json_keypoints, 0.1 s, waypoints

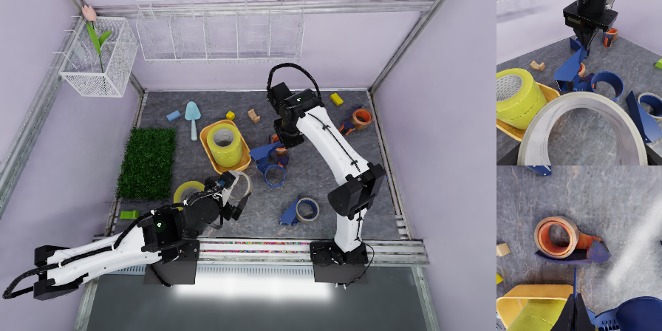R 369 -109 177, 15 -2 -99, -92 -38 -13, 3. L 181 56 233, 70 -55 -45, -62 -79 -1, 87. Camera 0 0 851, 38 3 -93, 2 -100 -3
{"right": {"points": [351.3, -106.3, 295.9, 379.3, -104.4, 178.6, 358.4, -112.9, 175.7]}, "left": {"points": [96.8, 121.9, 287.3, 148.0, 14.2, 232.4, 214.0, 97.9, 233.1]}}

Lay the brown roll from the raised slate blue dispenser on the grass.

{"right": {"points": [351.0, -105.9, 295.8, 378.0, -104.9, 178.5, 359.7, -112.4, 175.9]}, "left": {"points": [86.4, 155.5, 266.4, 154.7, 73.1, 202.8, 191.4, 128.3, 205.3]}}
